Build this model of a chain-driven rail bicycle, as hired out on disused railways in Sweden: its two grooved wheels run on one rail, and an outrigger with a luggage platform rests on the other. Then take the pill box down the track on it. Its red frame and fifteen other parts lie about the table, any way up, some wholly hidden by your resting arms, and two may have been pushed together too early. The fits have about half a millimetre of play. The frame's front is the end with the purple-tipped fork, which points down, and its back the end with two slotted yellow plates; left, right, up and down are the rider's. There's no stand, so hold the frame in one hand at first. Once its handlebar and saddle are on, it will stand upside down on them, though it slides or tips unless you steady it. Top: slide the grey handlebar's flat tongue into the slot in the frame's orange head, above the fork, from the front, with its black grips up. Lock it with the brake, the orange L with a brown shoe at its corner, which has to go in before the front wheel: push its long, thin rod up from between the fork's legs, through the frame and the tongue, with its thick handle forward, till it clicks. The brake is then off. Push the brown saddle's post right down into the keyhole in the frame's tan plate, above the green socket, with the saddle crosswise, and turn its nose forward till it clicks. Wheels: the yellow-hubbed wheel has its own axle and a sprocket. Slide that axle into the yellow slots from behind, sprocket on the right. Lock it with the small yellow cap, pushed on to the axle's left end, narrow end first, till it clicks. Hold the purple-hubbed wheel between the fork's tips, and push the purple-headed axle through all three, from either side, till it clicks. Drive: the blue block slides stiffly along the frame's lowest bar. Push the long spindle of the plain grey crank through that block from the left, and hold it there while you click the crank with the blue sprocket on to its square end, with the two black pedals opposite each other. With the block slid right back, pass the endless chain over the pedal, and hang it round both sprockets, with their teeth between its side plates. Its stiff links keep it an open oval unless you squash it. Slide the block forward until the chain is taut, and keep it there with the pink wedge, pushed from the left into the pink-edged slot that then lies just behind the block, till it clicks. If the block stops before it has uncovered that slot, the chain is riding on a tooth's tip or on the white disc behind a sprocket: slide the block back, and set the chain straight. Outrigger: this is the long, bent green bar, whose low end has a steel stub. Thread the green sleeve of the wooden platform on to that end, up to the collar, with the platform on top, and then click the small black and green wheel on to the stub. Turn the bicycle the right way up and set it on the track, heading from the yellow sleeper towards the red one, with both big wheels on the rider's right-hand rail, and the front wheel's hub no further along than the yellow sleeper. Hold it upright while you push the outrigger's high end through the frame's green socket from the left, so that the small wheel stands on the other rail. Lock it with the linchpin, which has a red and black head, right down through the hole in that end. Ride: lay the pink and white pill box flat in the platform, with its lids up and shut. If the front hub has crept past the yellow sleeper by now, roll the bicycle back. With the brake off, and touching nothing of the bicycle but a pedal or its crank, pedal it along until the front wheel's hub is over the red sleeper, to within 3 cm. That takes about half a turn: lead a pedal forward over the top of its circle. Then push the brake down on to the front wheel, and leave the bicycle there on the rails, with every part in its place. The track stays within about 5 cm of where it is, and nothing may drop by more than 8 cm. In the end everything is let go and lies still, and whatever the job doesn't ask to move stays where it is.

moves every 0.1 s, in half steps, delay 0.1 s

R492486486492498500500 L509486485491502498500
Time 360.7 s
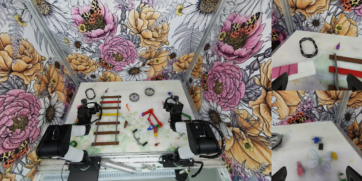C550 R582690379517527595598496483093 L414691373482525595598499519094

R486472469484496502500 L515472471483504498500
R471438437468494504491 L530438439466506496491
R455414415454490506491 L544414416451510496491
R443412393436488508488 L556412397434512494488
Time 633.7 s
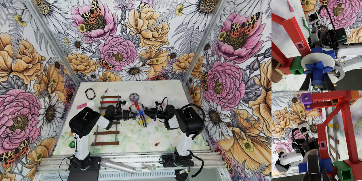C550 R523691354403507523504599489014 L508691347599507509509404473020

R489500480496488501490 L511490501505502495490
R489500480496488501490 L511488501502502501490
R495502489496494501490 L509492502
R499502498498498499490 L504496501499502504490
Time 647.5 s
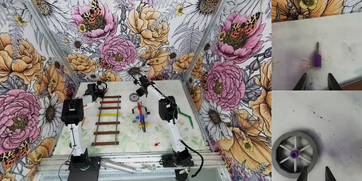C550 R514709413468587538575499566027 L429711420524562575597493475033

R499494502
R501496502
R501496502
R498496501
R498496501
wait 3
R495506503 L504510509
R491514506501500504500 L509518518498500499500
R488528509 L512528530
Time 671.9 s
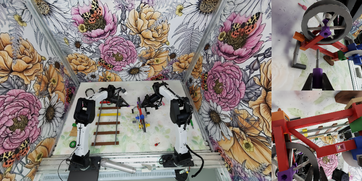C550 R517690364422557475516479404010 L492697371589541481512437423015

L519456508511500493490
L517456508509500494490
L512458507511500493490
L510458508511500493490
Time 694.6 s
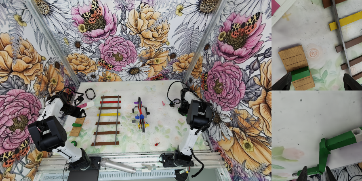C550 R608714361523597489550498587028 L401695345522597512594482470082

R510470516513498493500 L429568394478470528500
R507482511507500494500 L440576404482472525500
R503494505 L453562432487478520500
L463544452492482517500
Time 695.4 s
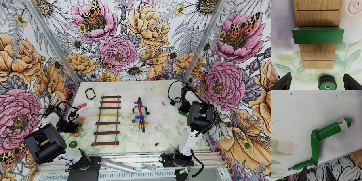C550 R610709363527596495549491587028 L388710322501600500599499490082

hold
L505500497499494496500
L505500497
L506500498
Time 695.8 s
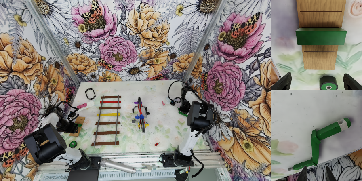C550 R610709363527596495549491587028 L387710322500600500600500491082

hold
L504500499
L504500499
hold
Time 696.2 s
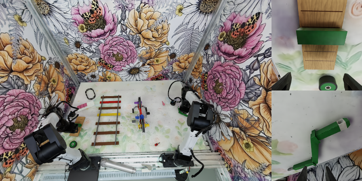C550 R610709363527596495549491587028 L387710322501600500600499493082

hold
hold
hold
hold
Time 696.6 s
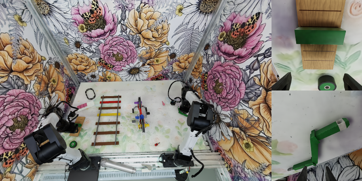C550 R610709363527596495549491587028 L388710322502600500600499493082

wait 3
R502510499 L501514502
R503518497499500502500 L500526500500502500500
R505530497497500505500 L502542499
R504538493495500505500 L502550499
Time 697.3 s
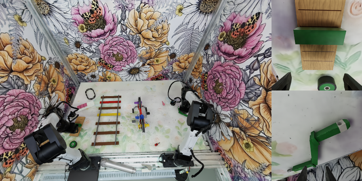C550 R610710363527596495549491586028 L388711322502600500600498493082

R506540490495500505500 L501550502
R501532489495500505500 L499538504
R499530490497498505500 L498530507
R499528490497498505500 L497524505
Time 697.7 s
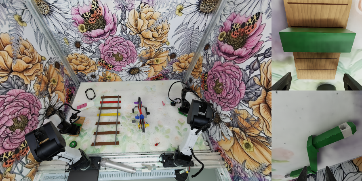C550 R612714363526596493551492586028 L388716321502600500600498493082

R499530488497498505500 L499526504
R499532488497498505500 L502526501
R500532485497496505500 L502522499
R501530487497496505500 L502516499
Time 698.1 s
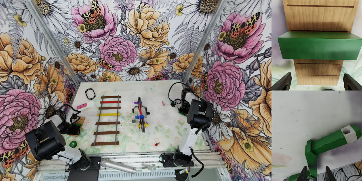C550 R612717363526596493551492585028 L388719322501600501600499493082

R499524488497496505500 L502512499
R497518490497496505500 L502512499
R495516489497496505500 L504512499
R495514487495496505495 L504510499499502498495
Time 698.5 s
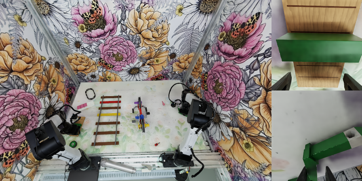C550 R613719363526596494552492585028 L388719322501600501600499493082

R495514487495496505495 L504506499500502500495
R495514487495496505500
R495512487497496503500
R496508493
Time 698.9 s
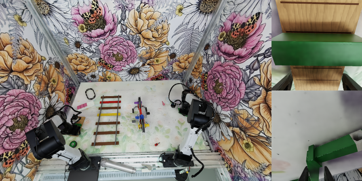C550 R613720362525597493551494586024 L388720321502600500600498493078

hold
R498500501500500500476 L499500498500502500460
R498500501500500500476 L499500498500500500460
R498500501500500500488 L499500498500500500460
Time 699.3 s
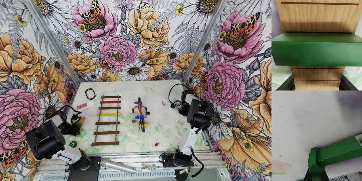C550 R612721362524597492550494586013 L388720322502600501600498492066

R498498501500500500488 L500500500500500500460
R498498501500500500487 L500500500500500500460
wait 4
L500490500
L500478500
L502456506501504504490
L503432512503506505490
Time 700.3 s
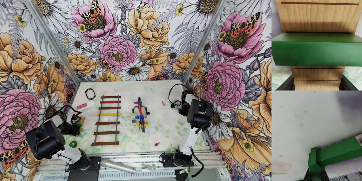C550 R612721362524597492550494586013 L388720321502600500600498492066

R500488500 L513412542511520520490
R500478500 L524400570521532532490
R494456502502504501490 L548394589528542542490
R489436507505508503490 L558390596535544549490
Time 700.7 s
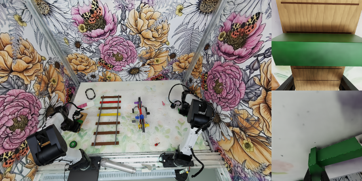C550 R612721361524597491550496586013 L393710327495600506597507478066

R462420522514522513490 L568384596544542549490
R438410533522536519490 L570376595551538547490
R400406536525552531490 L577366590558532541490
R373406535525564539490 L582360584564530533490
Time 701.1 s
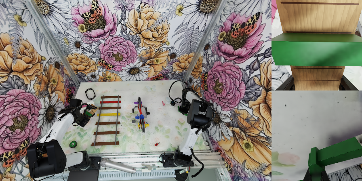C550 R607714363516598492559497581013 L409696339481594527583530452066

R356402527519574549490 L590356576569526526490
R348398521514580554490 L593354571573524518490
R346388511506584556490 L598360582578522513490
R342380504499586560490 L602366598583522507490
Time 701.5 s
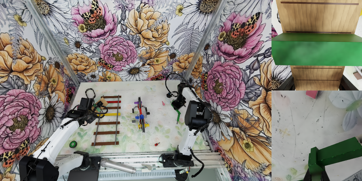C550 R587704368494600498581506558013 L427682347480582554565552444066

R341376494491584562490 L612368603587522500490
R342376489486582564490 L620370603590522495490
R345378483480580565490 L627370585588522489490
R347382482476578566490 L634364569589520485490
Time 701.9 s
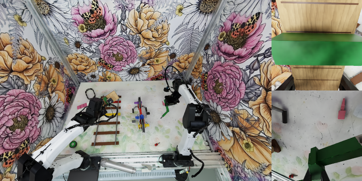C550 R565691368468595500592531522013 L446670357492560580553570452066

R349378477470574568490 L637350541591518476490
R353376474465570571490 L636338521593518468490
R361374466458562571490 L624334491588514458490
R367374458454556570490 L612332471584512451490
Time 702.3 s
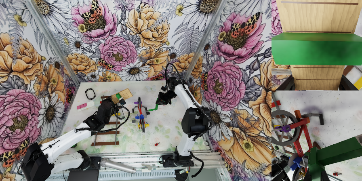C550 R544678364444583501582555483013 L470660361511532594548582467066

R386386457455544563490 L580346465571506448490
R403396461459534556490 L551362466559502449490
R429412475472524544490 L514390482543496458490
R450428482482516536490 L494414491531492467490
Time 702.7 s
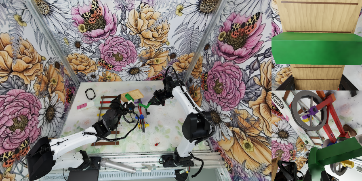C550 R529667357426568498560564452013 L487647356523504597556581483066

R466442490494508526490 L485434498520492474490
R476450494501502520490 L489446497515494478490
R481456497508500516490 L491454496513496480490
R481458497510498516490 L493456498513496480490
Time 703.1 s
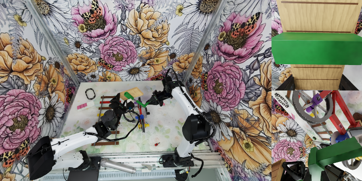C550 R526664356422562497552562442013 L486643356521497598560579490066

R483458496512496515490 L495460497512498482490
R483458496512496515490 L497468497509498487490
R485464498512496513490 L499478498506500490490
R489472499511498510490 L499486498503500495490
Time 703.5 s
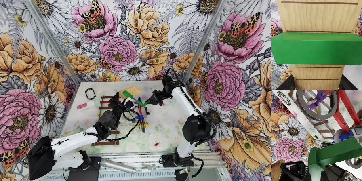C550 R525662356420559497550565443013 L486639355519491598565576494066

R494486502505498505490 L500490500
R499496502 L500494500
R501504502 L500494500
R501504504 L500494500
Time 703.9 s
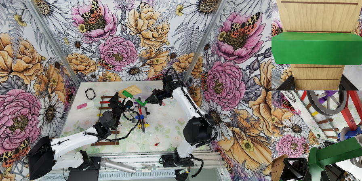C550 R524658356417556499548569446013 L485639355519490598566575495066

R501504502 L501494502
R501504502 L500494500
R501504504
R501504502
R501504502
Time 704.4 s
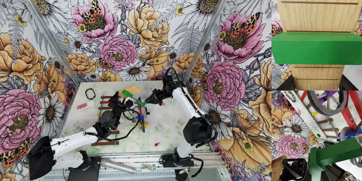C550 R524658356417556499548569446013 L485638355518490598566575495066

R501504502
R501504502
R501504502
hold
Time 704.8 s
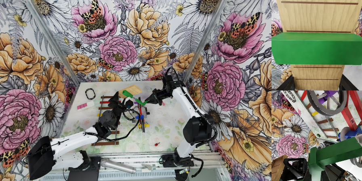C550 R524658356418557498548569446013 L486638355519491598566575495066

hold
hold
hold
hold
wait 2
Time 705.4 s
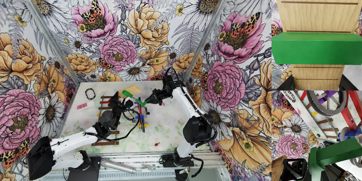C550 R524659356418557498548569446013 L485638355519490598566575495066

hold
L502498501
L505496503496500501490
L505496503
L504500501
L502510501
L502512499
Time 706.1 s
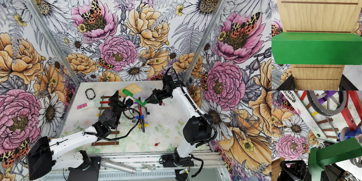C550 R524659356418557498548569446013 L486636356519491598567574494066

L506512498
L508514500
L506514500
L504514501
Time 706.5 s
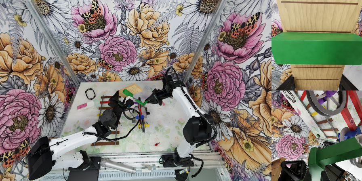C550 R524659356418557498549569446013 L486636355519491598566575494066

L502514501
L503514503
L502514501
L502514501
L503514503
L503512503
L501510502
L500504500
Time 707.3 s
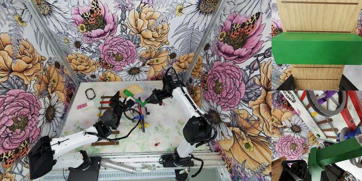C550 R524659356418557498549568446013 L487638356519492598566575493066

hold
hold
hold
L500504500
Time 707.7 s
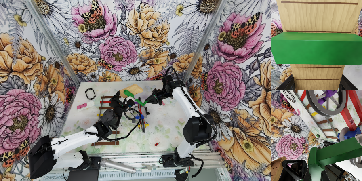C550 R524659356418557498549568446013 L487638356519492598566575494066

L500504500
L500506500
L500506500
L500508500498500499490
L500506500
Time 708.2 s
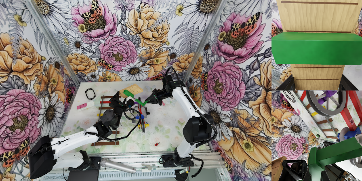C550 R524659356418557498549568446013 L487638356518492598566575494066

L500506500
L502508499
L504510499
L508512500
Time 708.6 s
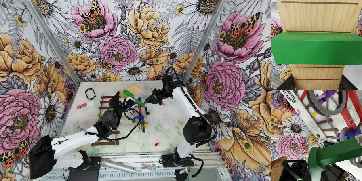C550 R524659356418557498549568446013 L487638355518492598567574493066

L510514499
L508510500
L506508500
L504504501
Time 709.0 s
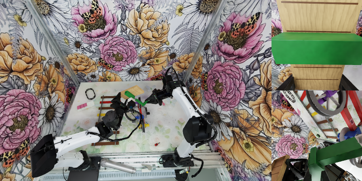C550 R524659356418557498549568446013 L489640355519493598566575493066

hold
hold
hold
hold
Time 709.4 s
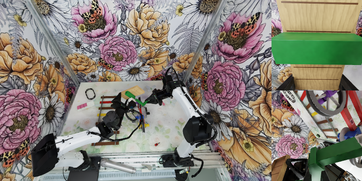C550 R524659356418557498549568446013 L489641355519492598566574493066

hold
hold
hold
hold
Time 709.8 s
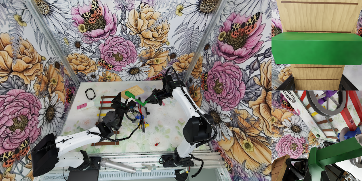C550 R524659356418557498549568446013 L489641355518492598567574493066

hold
L502504499
L506508500501500504490
L515516502507504502490
L522522507513506501490
L524526498502500499490
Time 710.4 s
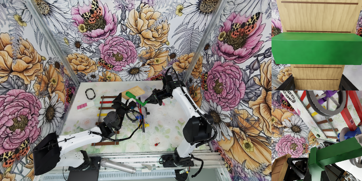C550 R524659356418557498549568446013 L490643356519492598567574494066

L524522488491492496490
R499496498 L521520486486496502490
R498494499 L523524492487500507490
R499494502 L530526503499512513490
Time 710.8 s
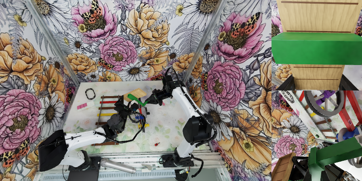C550 R524660356419558498550568446013 L493647354516493598568573494066

R499494502 L533526508510518516490
R501494502 L533528506508510514490
R501494502 L529526499503498510490
R499494502 L527528493496492507490
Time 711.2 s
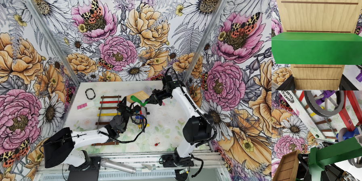C550 R524660356419558498550568446013 L497651355521492598566574492066

R498494501 L526532489489488505490
R498496501 L528530495493502506490
R500496500 L531528500500516508490
L528528503503516512490
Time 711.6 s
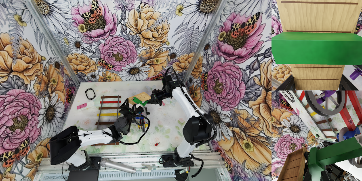C550 R524659355418557497549568446013 L500655354517494598567574493066

L525530502502514516490
L520532497496500517490
L515532494492486517490
L517538495493494520490
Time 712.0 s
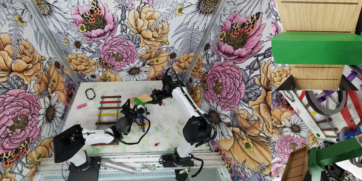C550 R523659355418557497549568445013 L502657354519493598567574492066

L518542497495508528490
L522534507506516523490
L529530515513520517490
L517510508506510507490
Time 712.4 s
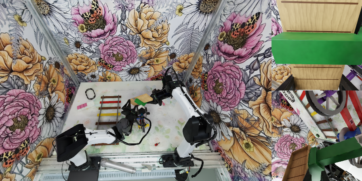C550 R524659356418557498549569447013 L503657354518491598567574495066

R499498496 L503490497494500500490
R498496492 L498490492490496503490
R498496492 L498492494493498504490
R499498496 L499492498
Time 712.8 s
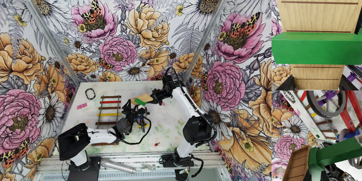C550 R524659356418558498549569447013 L503658355519490598568573494066

L500494500
L500494500
L500494500
L500494500
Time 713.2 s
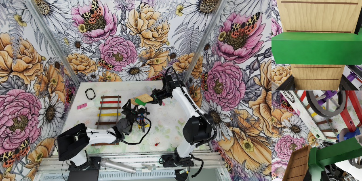C550 R524659356418557498549569446013 L503657354519491598568573494066

L502494499
L502496499
hold
hold
